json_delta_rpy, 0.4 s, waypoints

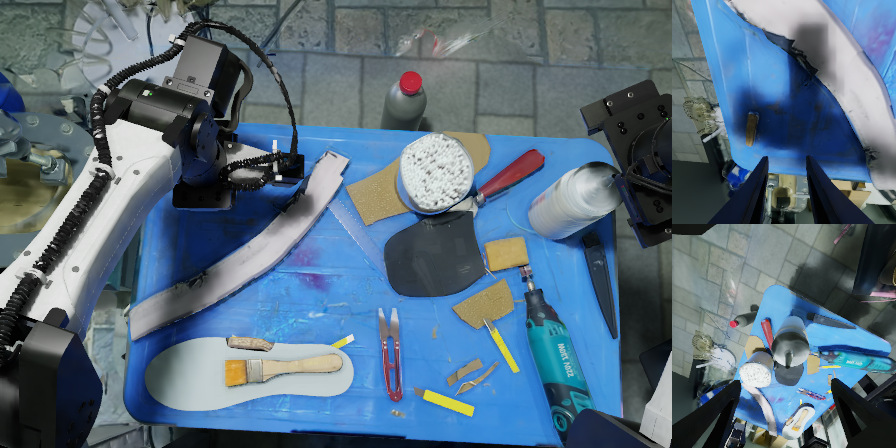R 401 -305 221, 14 -3 -99, -88 -45 -11, 94. L 404 132 68, 5 -1 -100, -100 -7 -5, 38. Camera 204 -33 826, 20 1 -98, 7 -100 0

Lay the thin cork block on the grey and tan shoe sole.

{"right": {"position": {"x": 0.0, "y": 0.0, "z": -0.1}}, "left": {"position": {"x": 53.9, "y": 6.8, "z": -3.7}, "rotation": {"roll": 1.0, "pitch": 3.4, "yaw": -14.8}, "grip": 0.45}}
